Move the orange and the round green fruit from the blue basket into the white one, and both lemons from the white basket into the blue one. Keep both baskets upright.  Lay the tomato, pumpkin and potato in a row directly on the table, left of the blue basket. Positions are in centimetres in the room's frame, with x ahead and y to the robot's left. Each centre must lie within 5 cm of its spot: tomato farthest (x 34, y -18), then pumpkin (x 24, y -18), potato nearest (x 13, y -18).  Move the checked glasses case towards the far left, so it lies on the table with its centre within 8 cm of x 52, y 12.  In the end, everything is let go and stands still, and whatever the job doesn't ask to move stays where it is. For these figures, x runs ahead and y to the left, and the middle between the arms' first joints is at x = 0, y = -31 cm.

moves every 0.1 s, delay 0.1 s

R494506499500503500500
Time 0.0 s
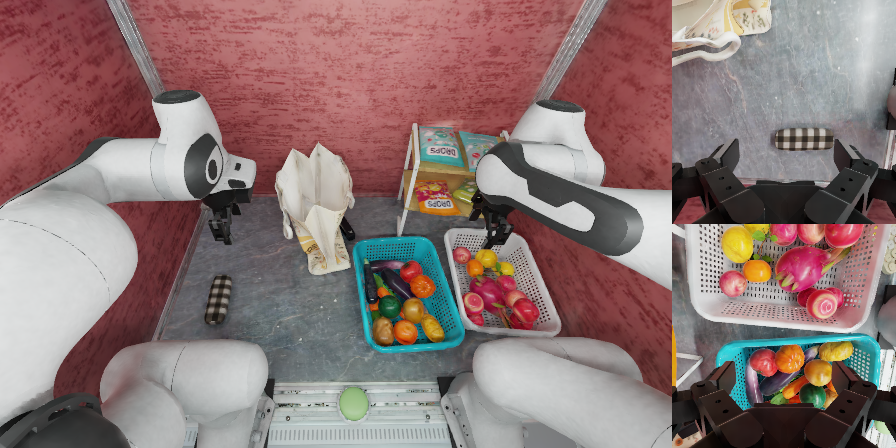C550 R591644362498600497503497400085e594558246 L439640361501600502504502400085e442559241

R487512498500507499500
R471526496500514498500
R459536494500520497500
R455550493500522497500
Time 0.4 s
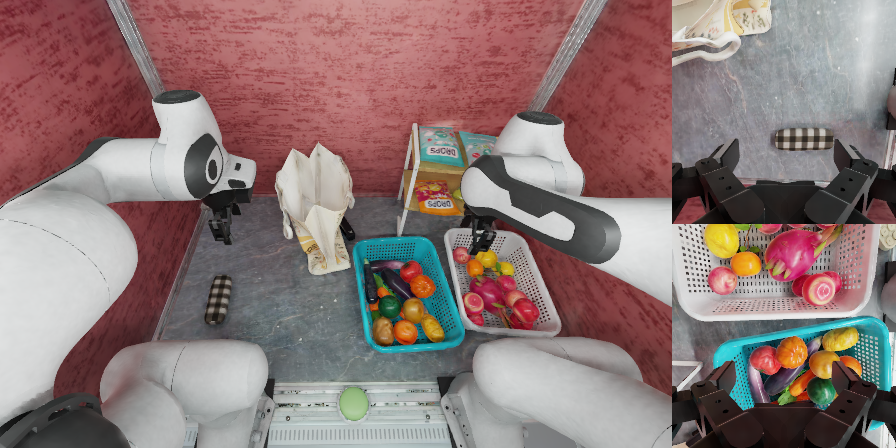C550 R583651360499600497487497401085e592558247 L439640361501600502504502400085e442559241

R458556495500521497500
R475556497500513499500
R487552499501506499500
R498536500501503500500
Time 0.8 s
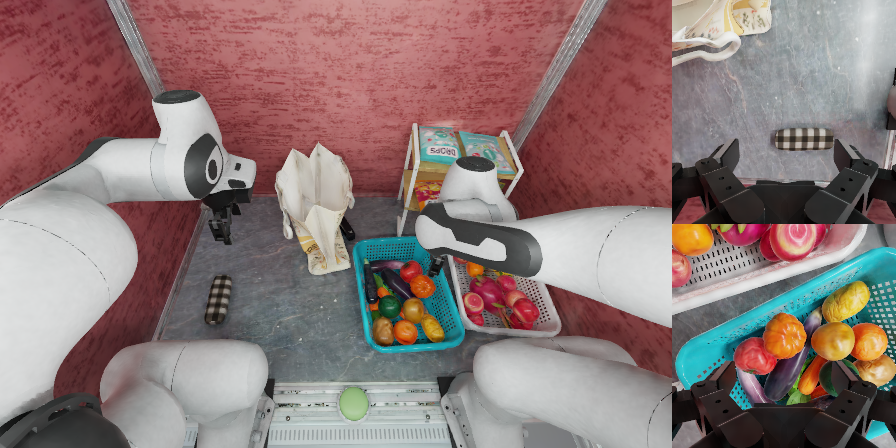C550 R569673357502600496463497407085e589555256 L439640361501600502504502400085e442559241

R499524500
R500508502
R500502501
hold
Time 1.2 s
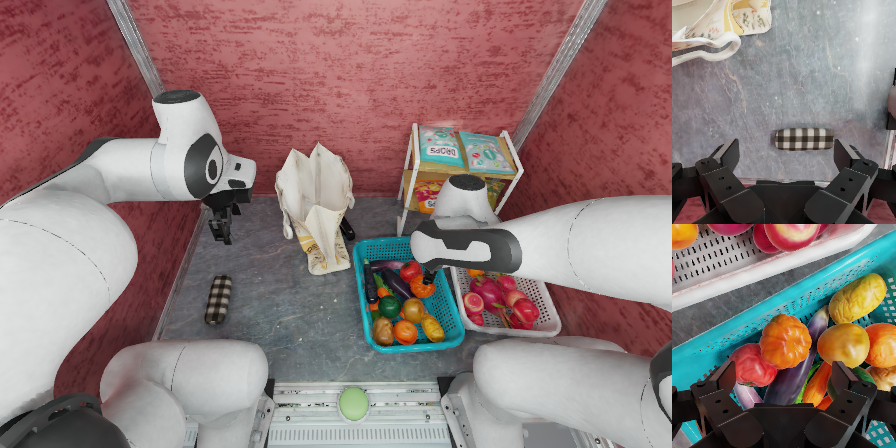C550 R569682357502600497462498408085e588552264 L439640361501600502504502400085e442559241

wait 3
R501507500500499500500
R501514499500497500500
R502528500500496500500
R503536500500496500500
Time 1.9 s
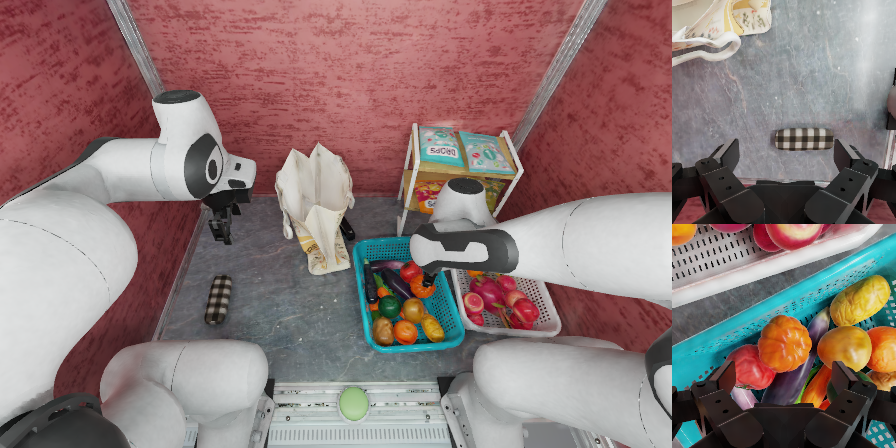C550 R569685357502600497464498407085e587552267 L439640361501600502504502400085e442559241

R503534501500497500500
R502527501
R500517502
R500514500
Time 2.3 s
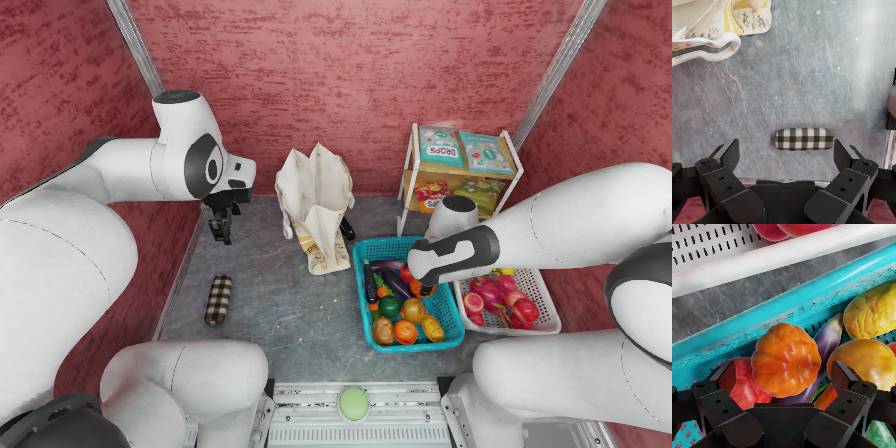C550 R569698357502600497468497405085e586551281 L439640361501600502504502400085e442559241

R501510500
R501508500
R500505501
R500503501
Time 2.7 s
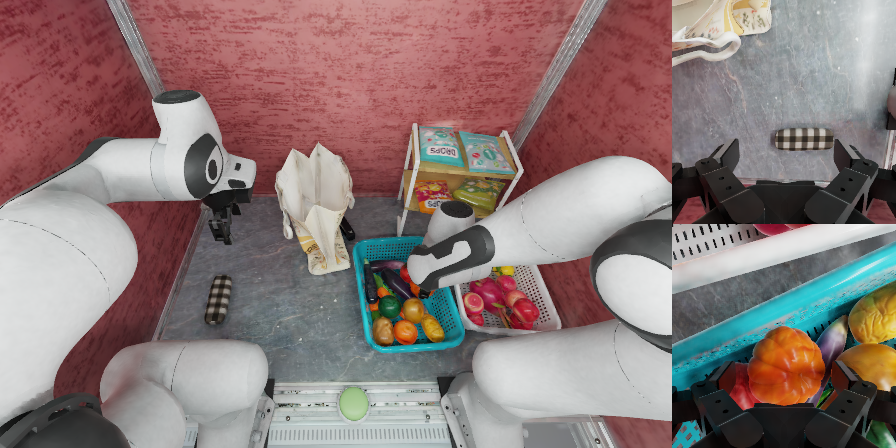C550 R570701356502600497468498405085e586551286 L439640361501600502504502400085e442559241

hold
hold
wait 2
R500501500500499499460
R500501500500499499460
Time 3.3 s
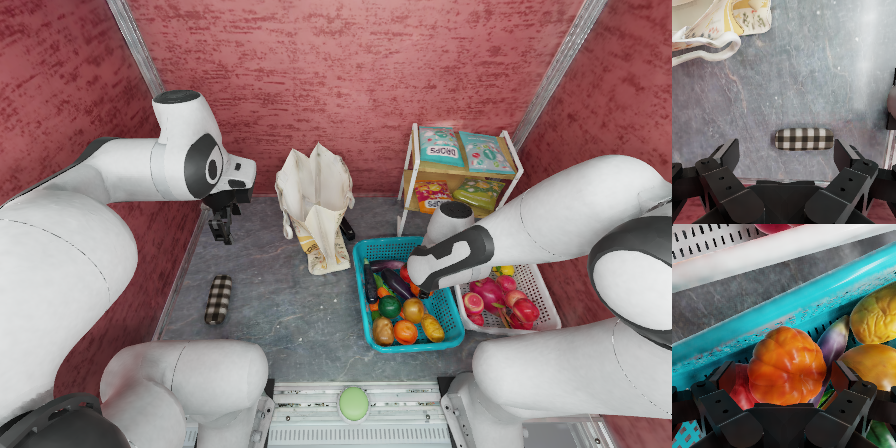C550 R570702357502600497468498405083e586551287 L439640361501600502504502400085e442559241

R500500500500500500460
R500500501500500500460
R500496499500500500460
R500492497500500500460
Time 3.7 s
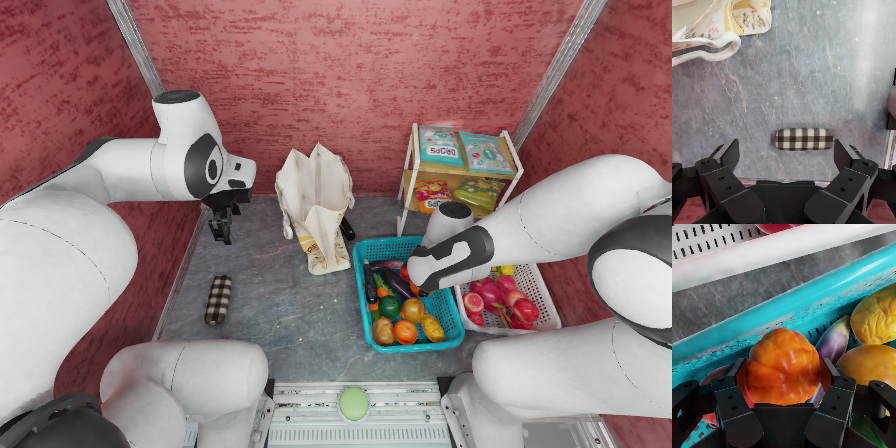C550 R570702357502600497468498405063e586551286 L439640361501600502504502400085e442559241

R500484495499500500460
R500479492499499500460
R495469489497500500490
R492461486496500499490
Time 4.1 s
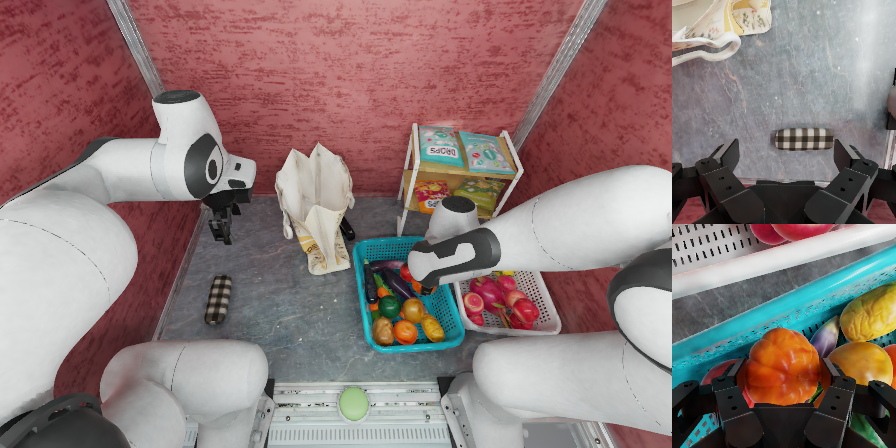C550 R570695355503600496468497405063e586551277 L439640361501600502504502400085e442559241

R471460485495500500490
R453466485494500501490
R438478485494500502490
R437482489495501503490
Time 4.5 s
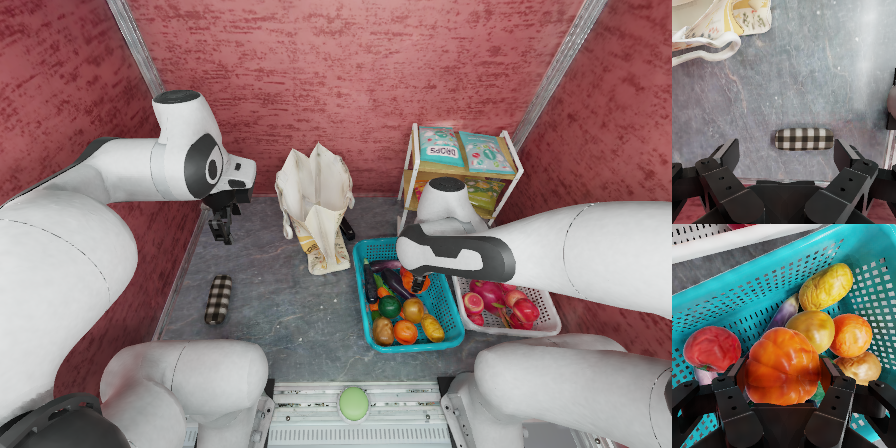C550 R556680349502599489469490406063e588553263 L439640361501600502504502400085e442559241

R436488490496501504490
R435490489496500504490
R434494488496500504490
R434496488496501504490
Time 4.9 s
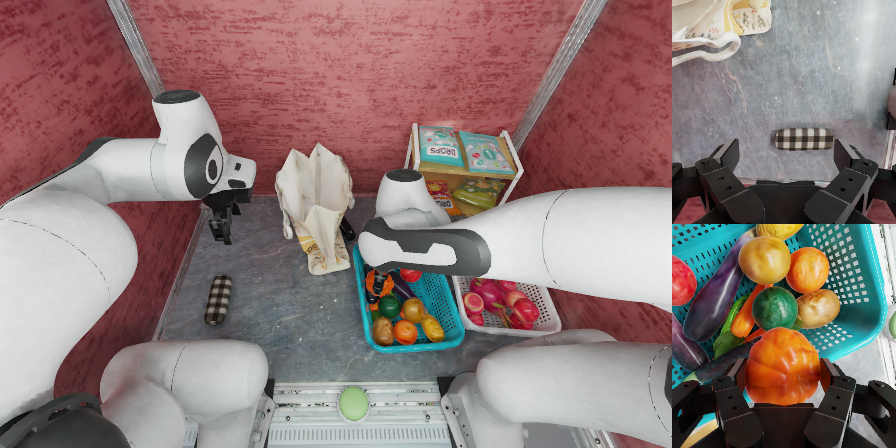C550 R528675344497599483469483406063e586552269 L439640361501600502504502400085e442559241

R436503489496501504490
R437509490496500504490
R442524489496500504490
R446535490497501504490
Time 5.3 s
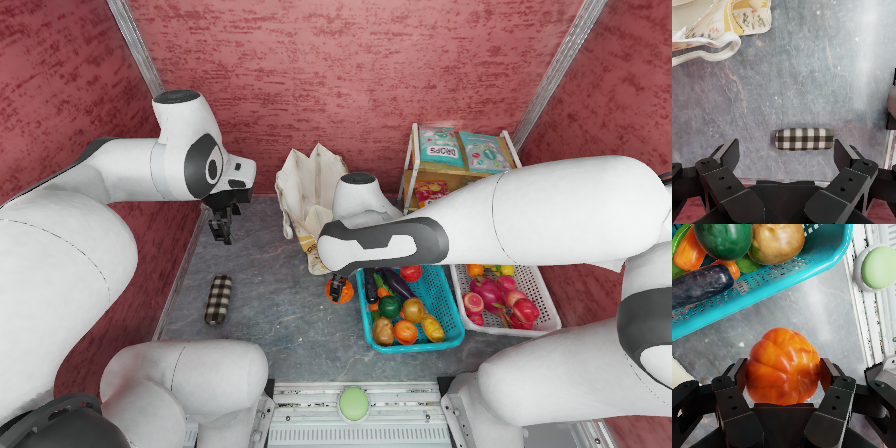C550 R501678338491597477470475408063e580552284 L439640361501600502504502400085e442559241

R462547492
R474550493499500501490
R487543495
R493534497
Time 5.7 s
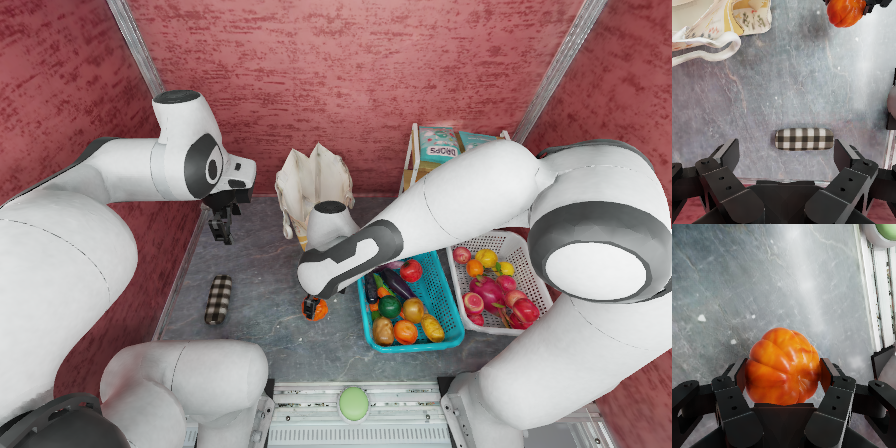C550 R487697334487596474470471409063e570558306 L439640361501600502504502400085e442559241

R497522498
R497517498
R498512499
R499509500
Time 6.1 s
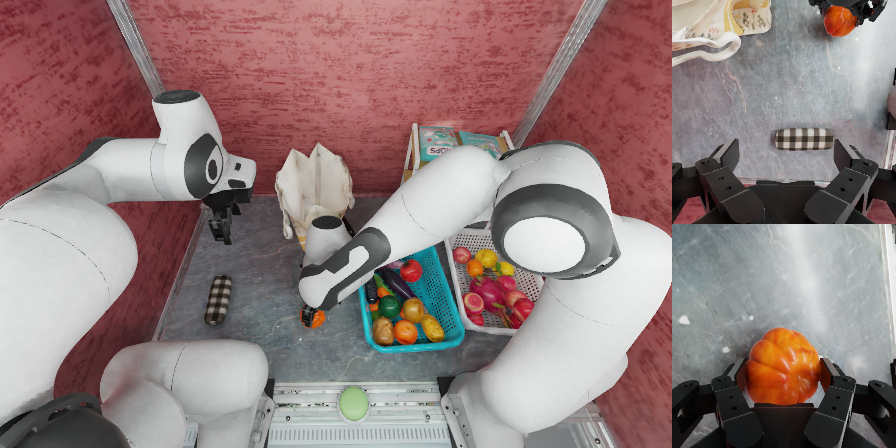C550 R485707333487596474470471409063e566563314 L439640361501600502504502400085e442559241

R499504499
hold
hold
hold
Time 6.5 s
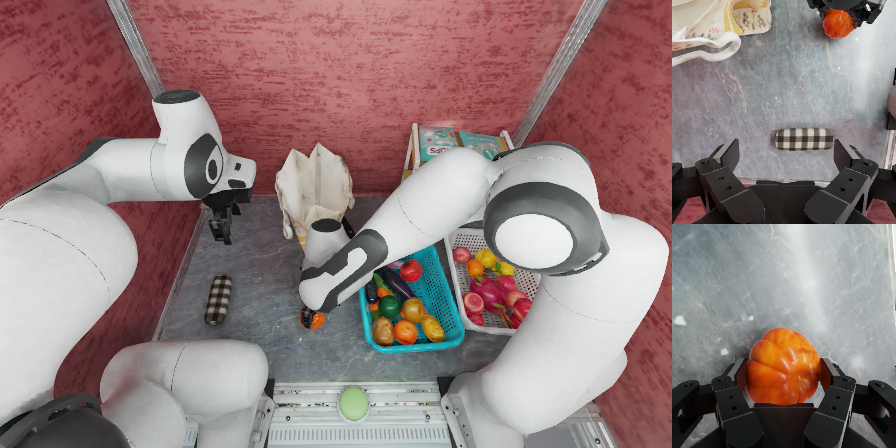C550 R485708333487596474470471409063e565564315 L439640361501600502504502400085e442559241

hold
R500499500501500500522
R500499500501500500522
R502496501500500500522
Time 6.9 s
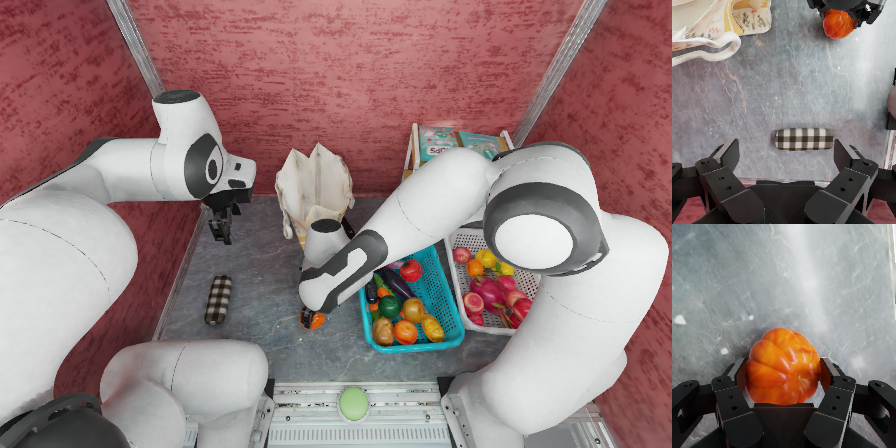C550 R485708333487596475470472409066e565564315 L439640361501600502504502400085e442559241

R502492502500500500516
R503484504500500500507
R503478504
R509468507
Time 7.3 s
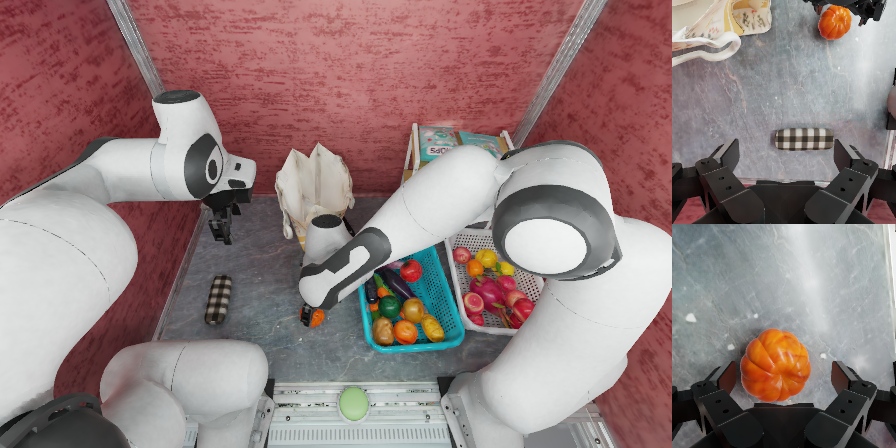C550 R486704334487596475470473409084e567562312 L439640361501600502504502400085e442559241

R514461511500499501500
R532460516503496500500
R545464518505495500500
R557472519506494499500
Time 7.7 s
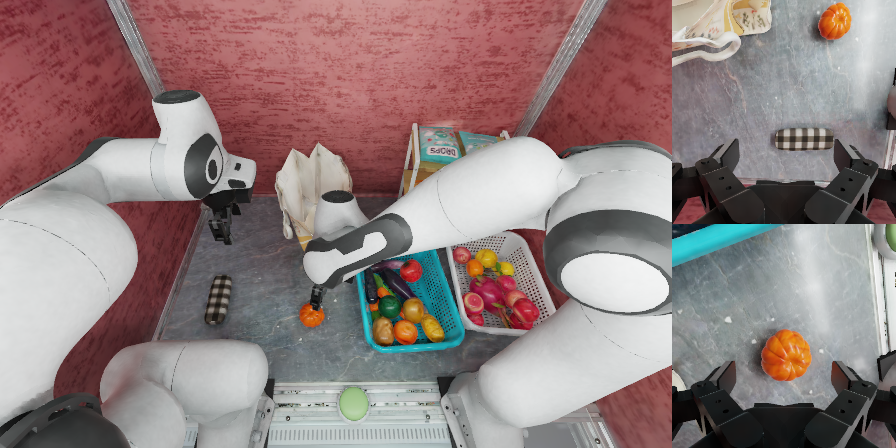C550 R495688341488597478473476407084e575555298 L439640361501600502504502400085e442559241

R558475521506493499500
R559478521507493499500
R559479522507493499500
R562483521507493499500
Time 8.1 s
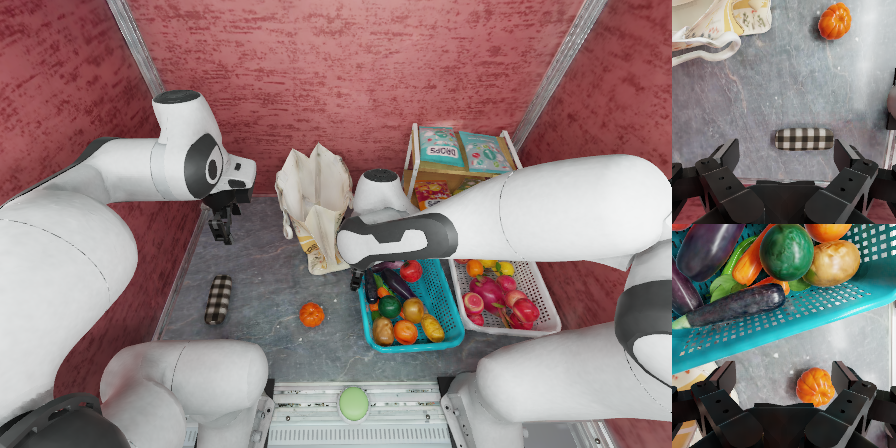C550 R519678351491599487482486403084e583551279 L439640361501600502504502400085e442559241

R562486522506493498500
R563492523507492498500
R562495523507492498500
R560507523507493498500
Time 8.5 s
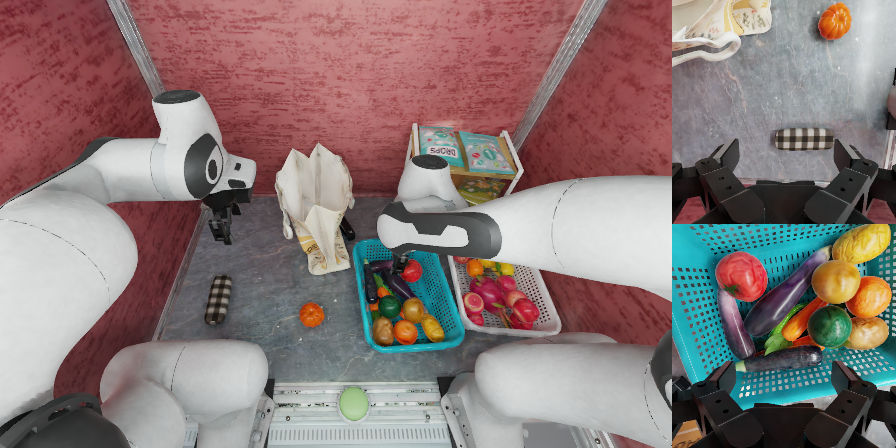C550 R545672362495600497493496400084e587552268 L439640361501600502504502400085e442559241

R559516522507493497500
R536532516504495498500
R515542509
R499535504
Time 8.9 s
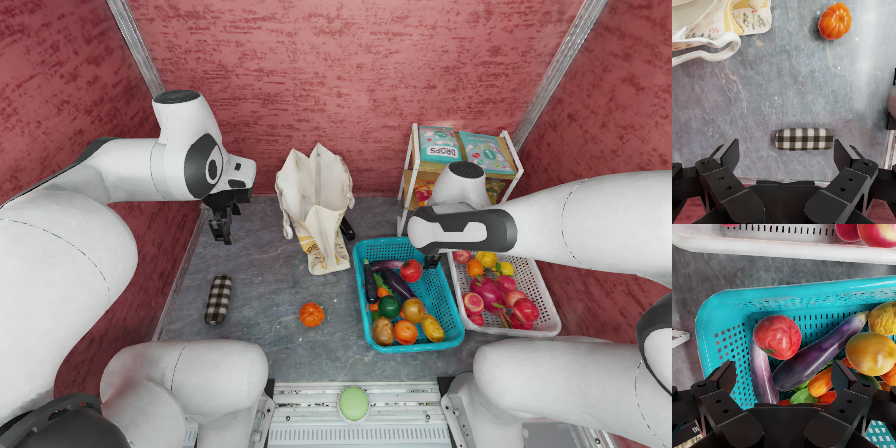C550 R565681369497600504501504400084e588551272 L439640361501600502504502400085e442559241

R500522503
R501505501
hold
hold
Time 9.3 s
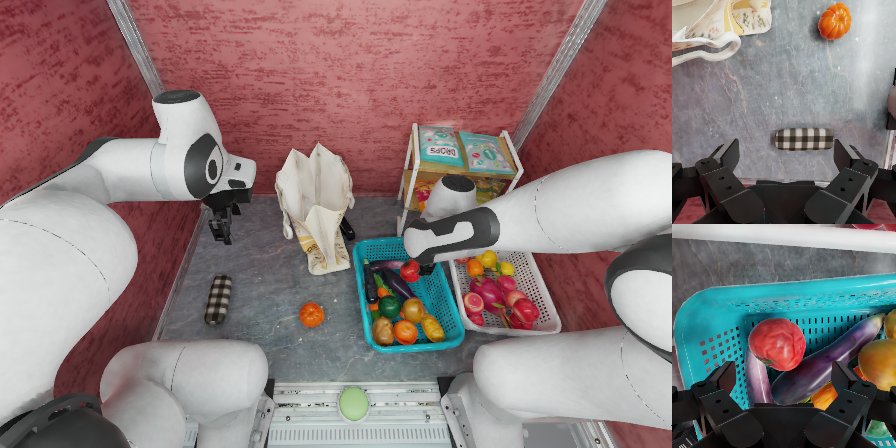C550 R564689370497600504501504400084e587551282 L439640361501600502504502400085e442559241

hold
R499509502502500499500
R499518503503500497500
R498533504504500496500
R499540506504500496500
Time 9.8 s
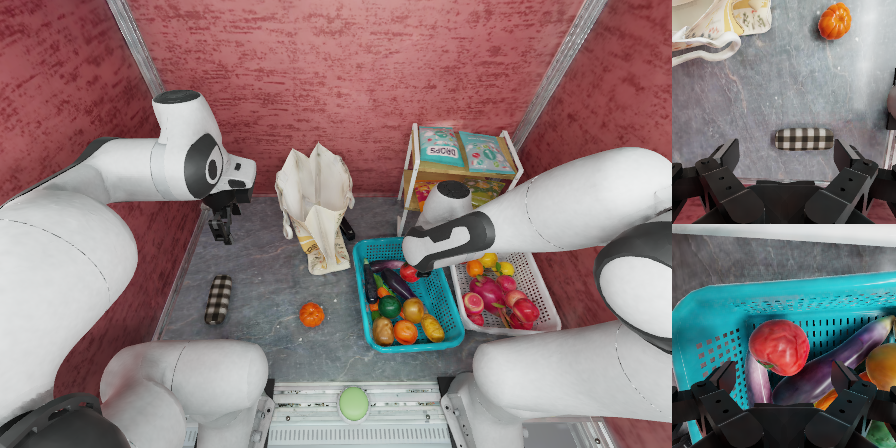C550 R564694371500600506501506400084e587551288 L439640361501600502504502400085e442559241

R500534505
R501524504
R501511504
R500509502
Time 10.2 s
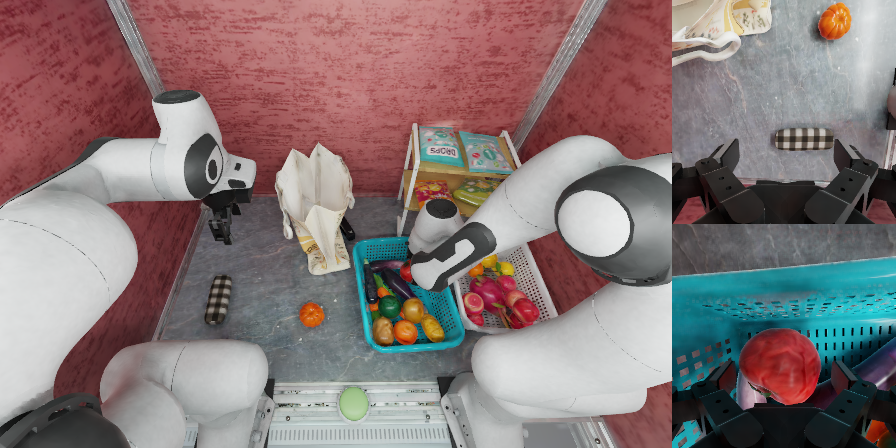C550 R564706372502600509502509400084e588554304 L439640361501600502504502400085e442559241

R500507501
R500506502
R500503501
hold
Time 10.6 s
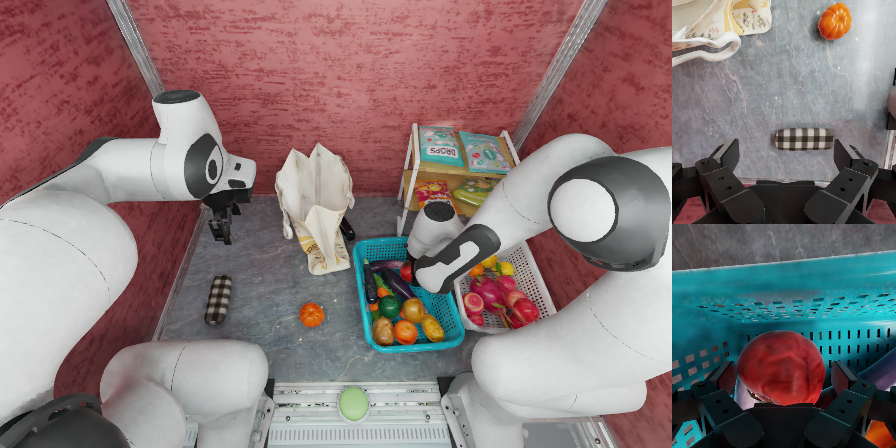C550 R564709373502600509502509400084e589555308 L439640361501600502504502400085e442559241

hold
hold
hold
R500500500500500500460
R500500500500500500460
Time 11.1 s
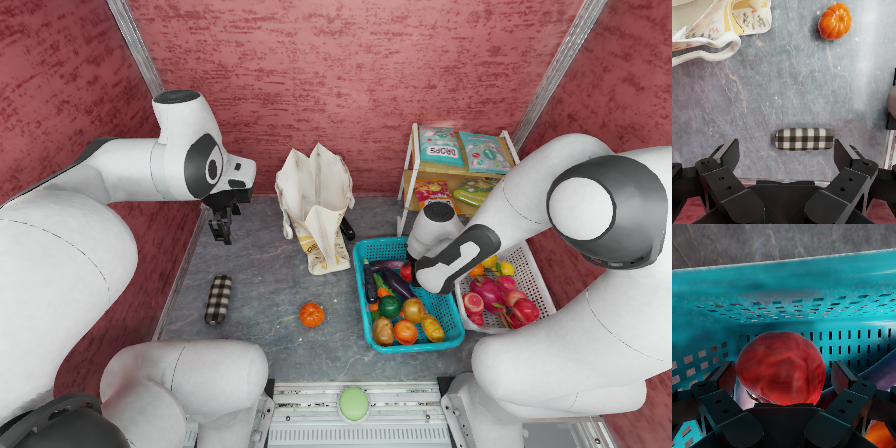C550 R564709373502600509502509400083e589556309 L439640361501600502504502400085e442559241

R500500500500500500460
R500500500500500500460
R500498500500500500460
R500495499500500500460
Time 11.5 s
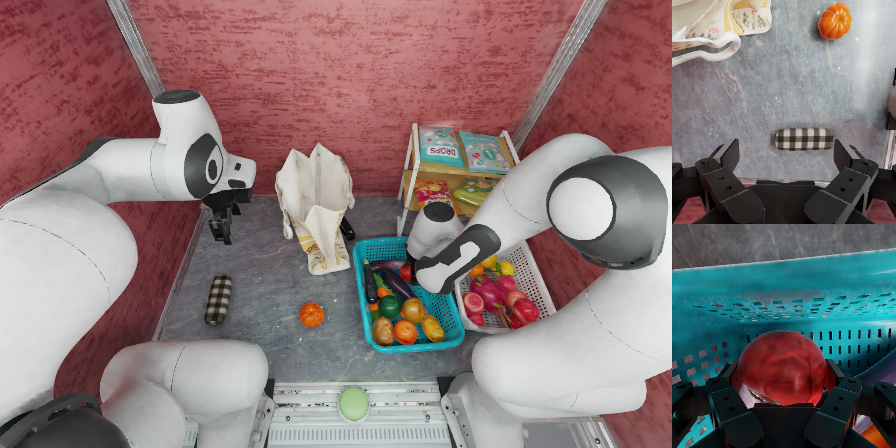C550 R564709373502600509502509400069e589555308 L439640361501600502504502400085e442559241

R500491498500500500460
R500488497
R500480496
R500473495
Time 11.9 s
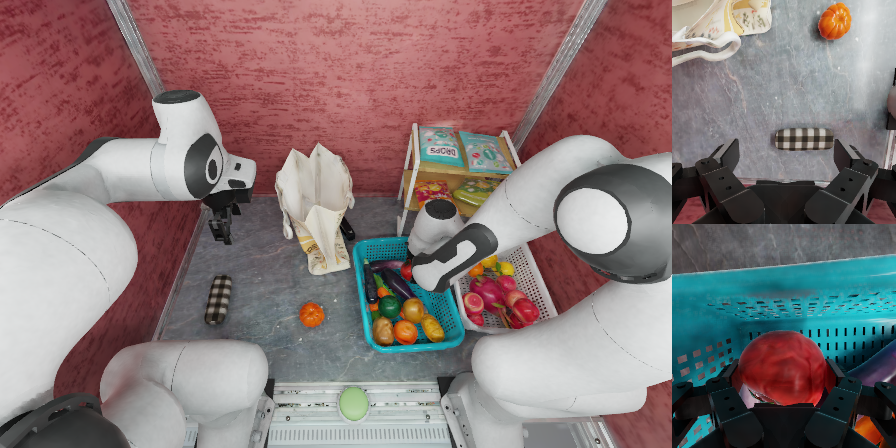C550 R564705372502600510502510400069e588554301 L439640361501600502504502400085e442559241

R490455490500495500490
R479443486500491500490
R459448484501483500490
R449462485502476500490
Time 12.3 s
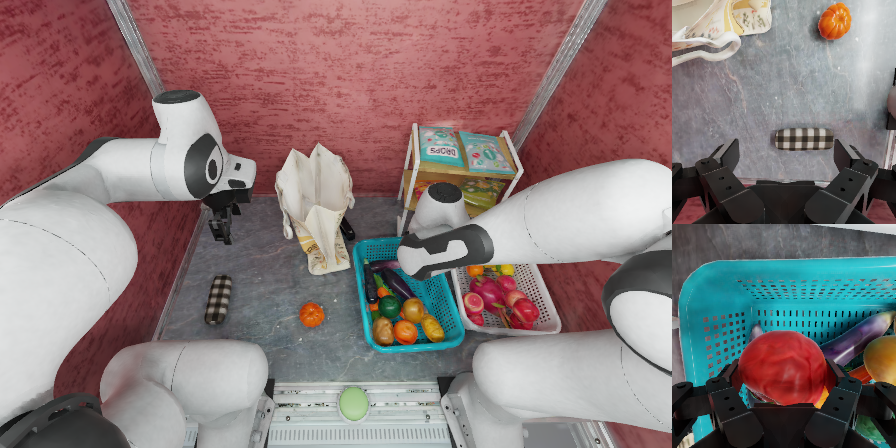C550 R557686369501599511513511401069e585551279 L439640361501600502504502400085e442559241

R439481487502473501490
R436485488503471500490
R434489488504470499490
R433493489504470498490
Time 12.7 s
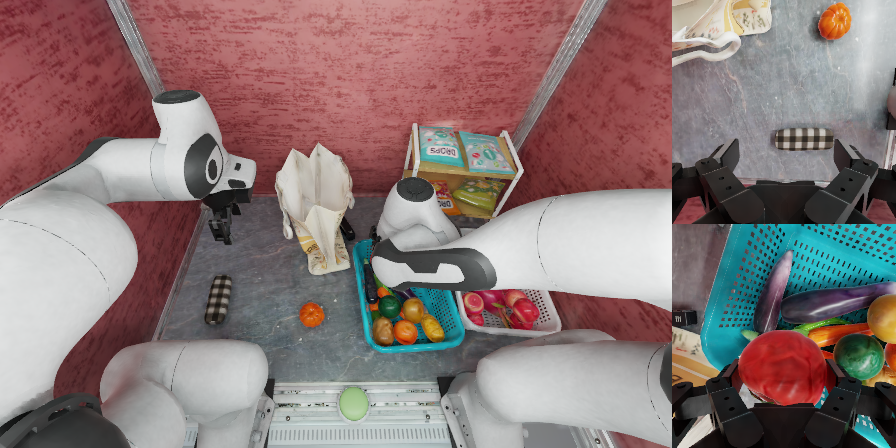C550 R531676362496599516553516417069e586552270 L439640361501600502504502400085e442559241

R434500491505470498490
R433504491505470498490
R438514492506473497490
R442521494506475497490
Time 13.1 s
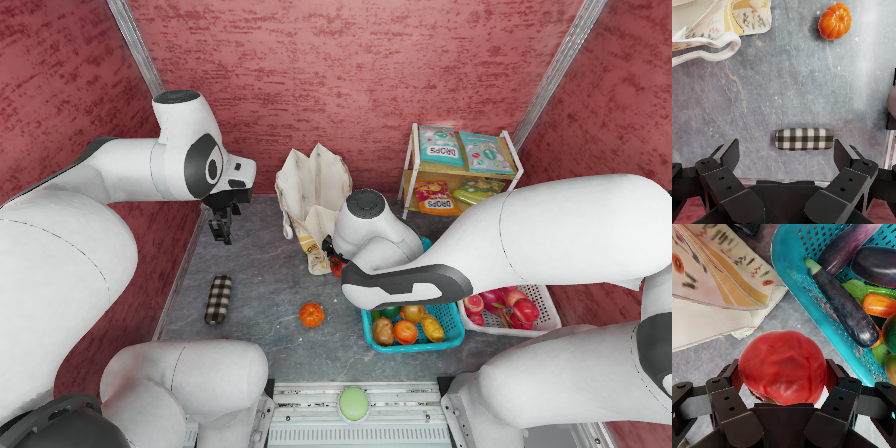C550 R503676356490597520585519451069e582552280 L439640361501600502504502400085e442559241

R456529499504482498490
R467533501503488499490
R479537505503492499490
R481541504502495500490
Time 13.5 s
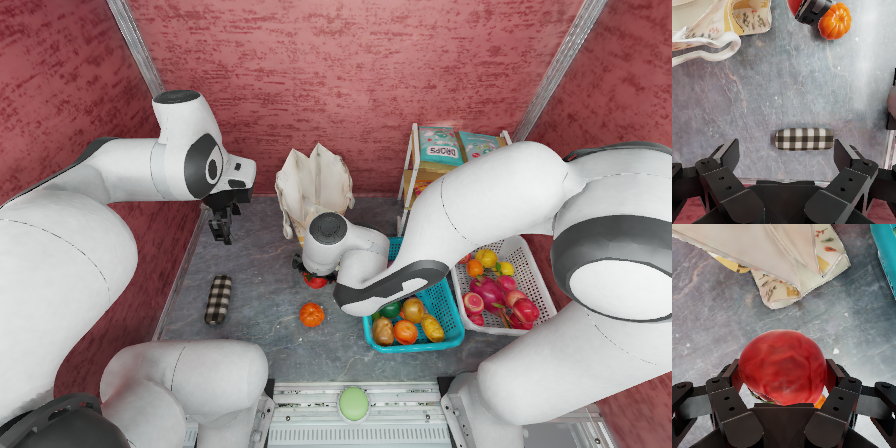C550 R486688355487596523595518475069e573556301 L439640361501600502504502400085e442559241

R488541505
R491536507
R495526505
R496519504
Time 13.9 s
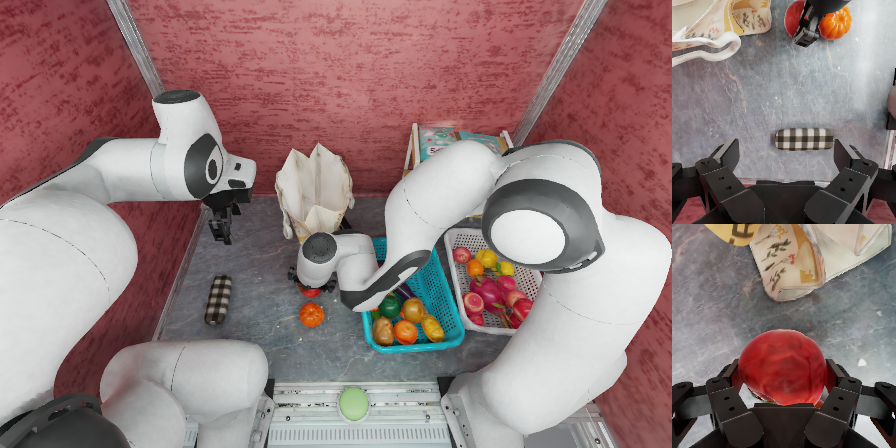C550 R482704356487596523596518478069e566564317 L439640361501600502504502400085e442559241

R497512503
R498510502
R498505501
R498501501
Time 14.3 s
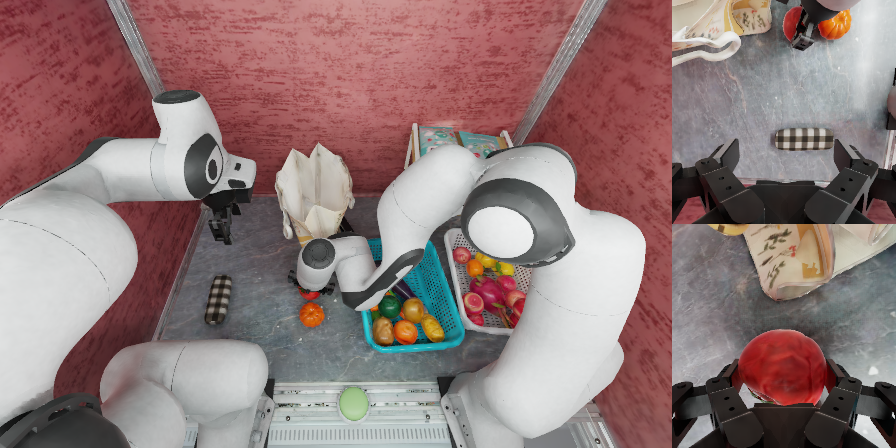C550 R481710357487596524596518478069e563568320 L439640361501600502504502400085e442559241

hold
hold
hold
hold
R500500500500500500516
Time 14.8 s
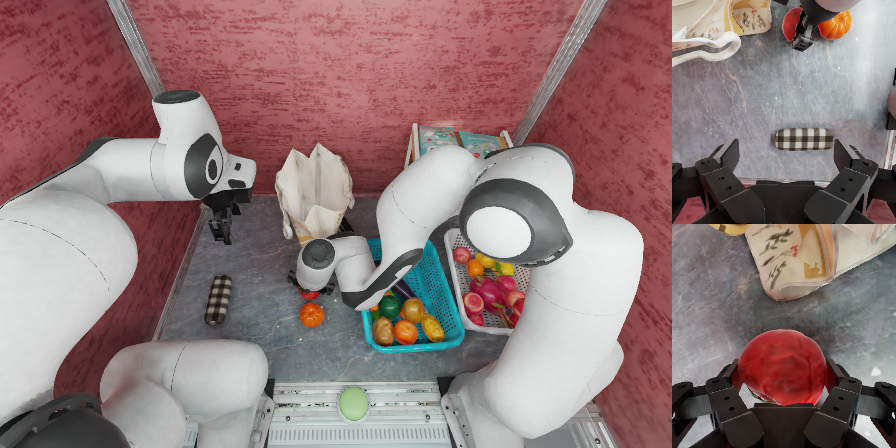C550 R481710357487596524596519478069e562568320 L439640361501600502504502400085e442559241

R500500500500500500516
R501496499500500500516
R501493498500500500510
R503485496
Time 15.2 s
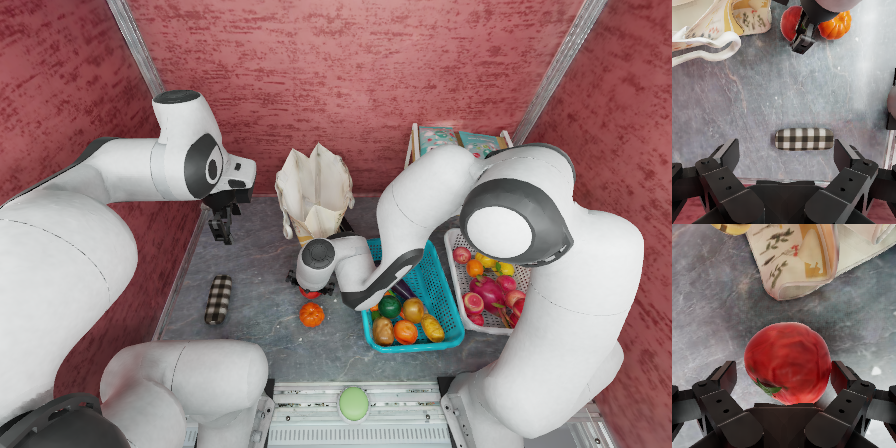C550 R481709357486596524596519478084e563567320 L439640361501600502504502400085e442559241

R504480494
R508468492
R511461490500499498500
R521460492
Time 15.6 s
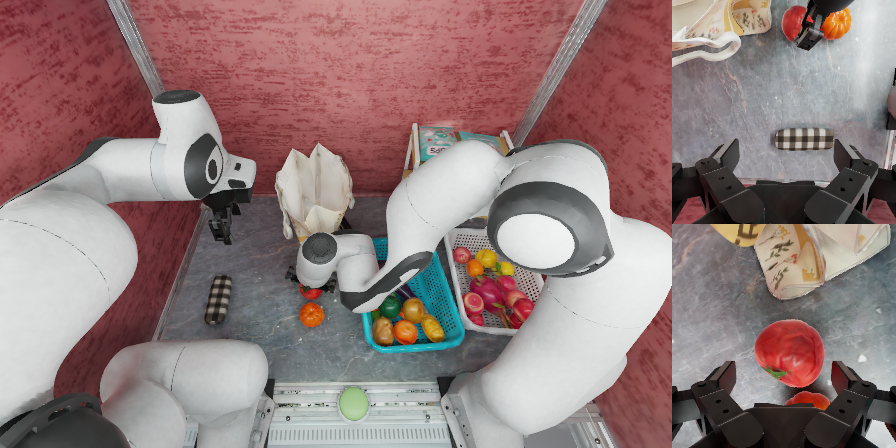C550 R482699354486596524596519479084e568562312 L439640361501600502504502400085e442559241

R528464493499499498500
R537475498498498499500
R540481501498498499500
R549489504498498498500
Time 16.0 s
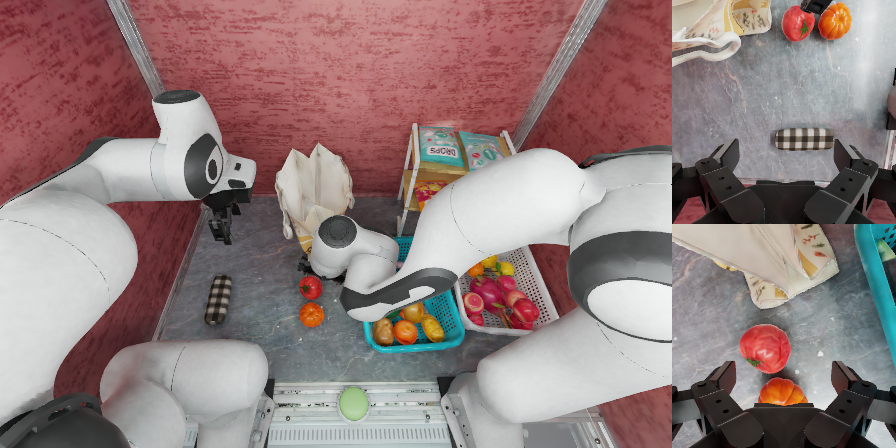C550 R494685353489597523597516480084e577553292 L439640361501600502504502400085e442559241

R557492507498497498500
R564493510498497498500
R565494510497497499500
R565494510497496499500
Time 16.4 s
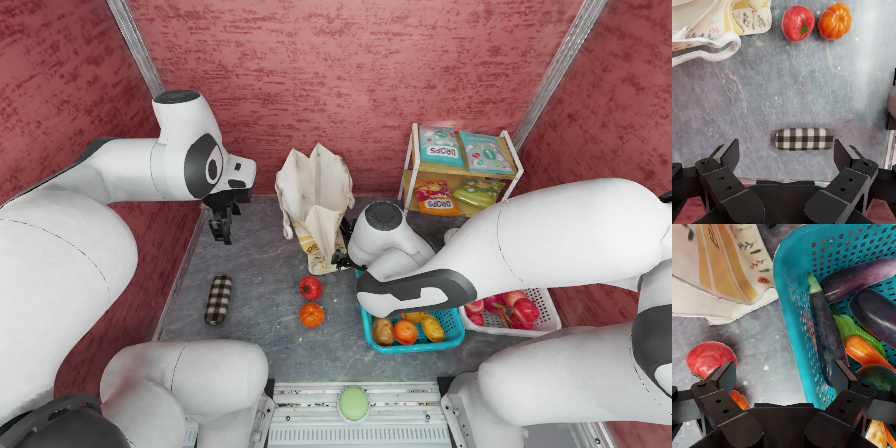C550 R519682358491598520598512484084e584551277 L439640361501600502504502400085e442559241

R564494510497496499500
R564493509497496499500
R564493509497496500500
R566493511498497501500
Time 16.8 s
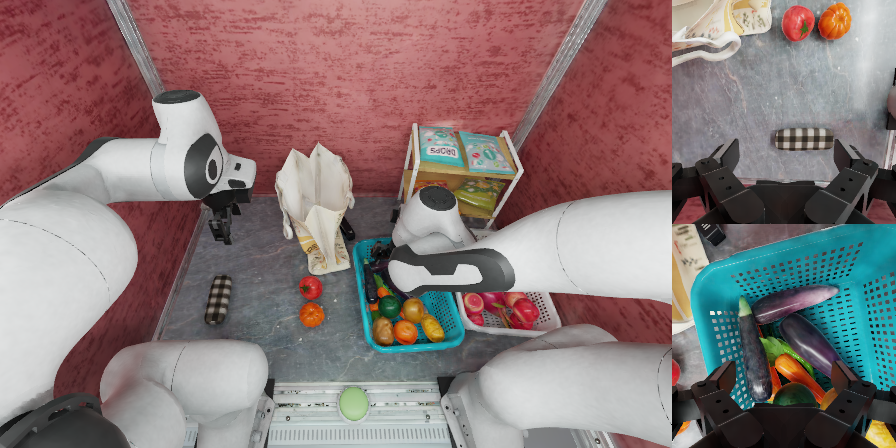C550 R546680363492599515599509489084e593552268 L439640361501600502504502400085e442559241

R566494511499496501500
R565494511500496501500
R565494510500496501500
R565494510501496501500
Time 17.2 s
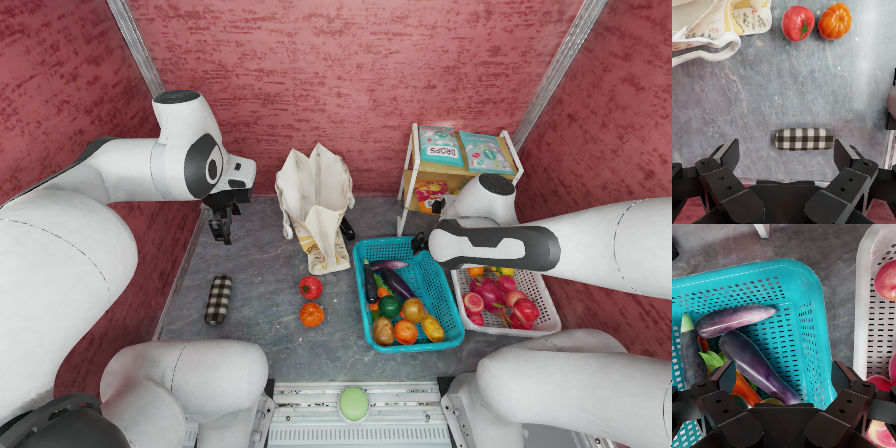C550 R574677368490599513599511493084e598553263 L439640361501600502504502400085e442559241

R565494511502496501500
R565494512502496500500
R565495511502497500500
R565495512502497499500
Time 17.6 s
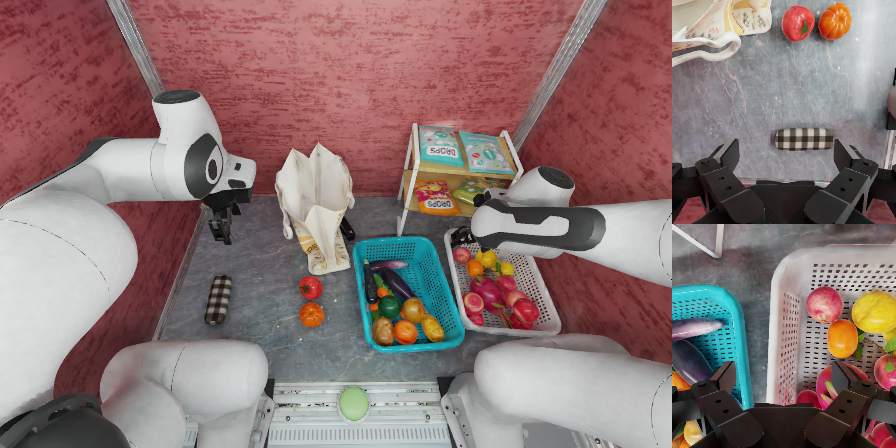C550 R601674373488598516599512499084e602553263 L439640361501600502504502400085e442559241

R565495512503496499500
R561506513502496499500
R557518516502497499500
R531533516
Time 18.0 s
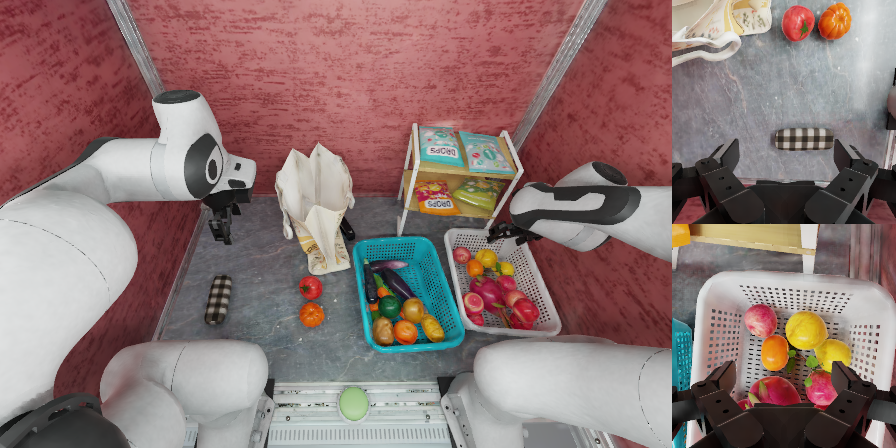C550 R628675379489598519599511504084e604552272 L439640361501600502504502400085e442559241

R508540514
R495531509
R500518506
R502504502
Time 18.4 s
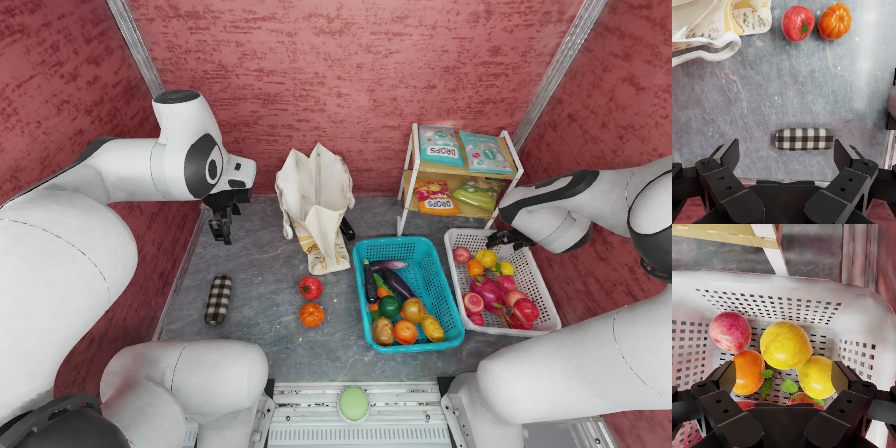C550 R633688383490598519599510505084e604552291 L439640361501600502504502400085e442559241

hold
hold
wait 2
R500506501
R500511502
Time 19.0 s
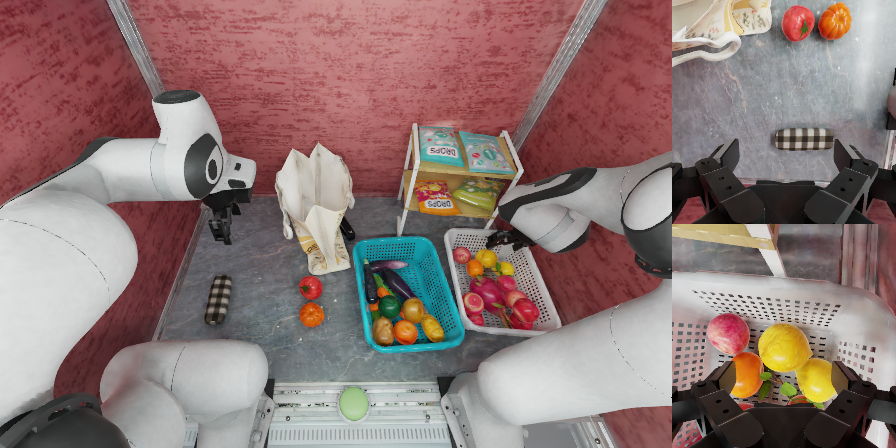C550 R633689384489597520599510505084e603552294 L439640361501600502504502400085e442559241

R500519504499501500500
R499523505
R499525506499501500500
R499525506
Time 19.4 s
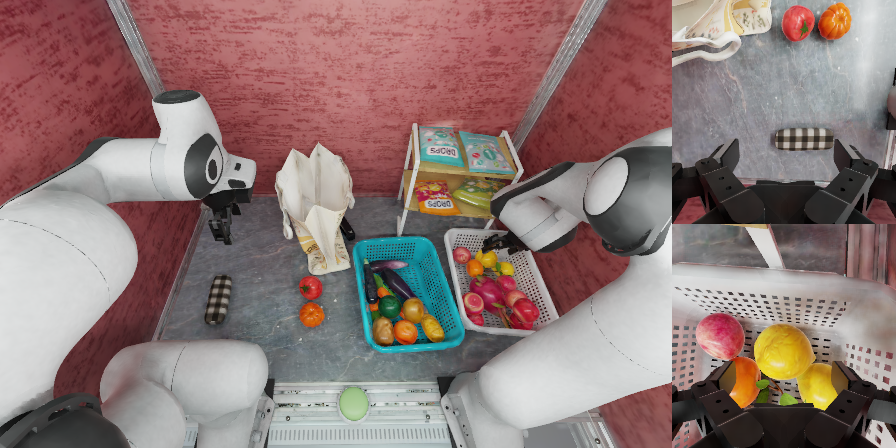C550 R632697384489598518599511504084e599554304 L439640361501600502504502400085e442559241

R499521506
R500518505
R500513503
R499510503
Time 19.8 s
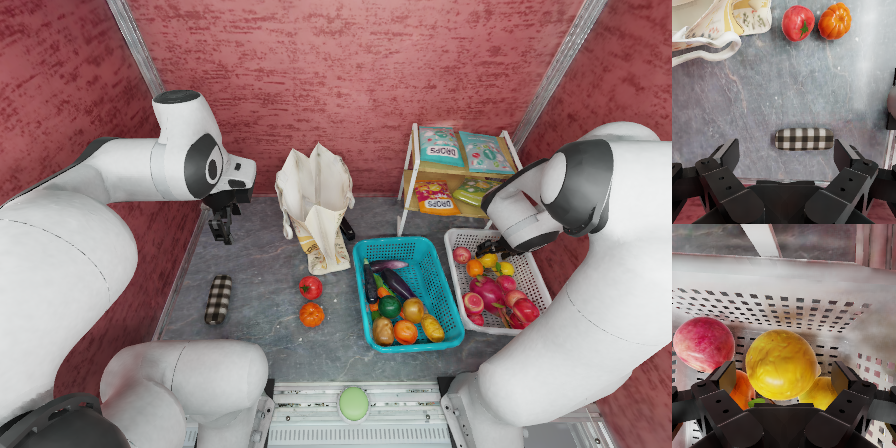C550 R632706386489598518599510503084e594558315 L439640361501600502504502400085e442559241

R499507503
R500507503
R501504501
hold
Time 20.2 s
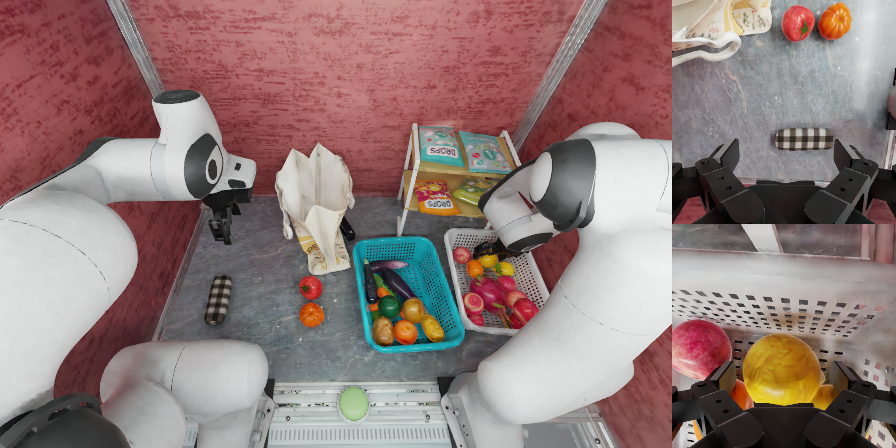C550 R631709387489598518599510503084e594560319 L439640361501600502504502400085e442559241

hold
hold
R499500501500501500460
R500500501500501500460
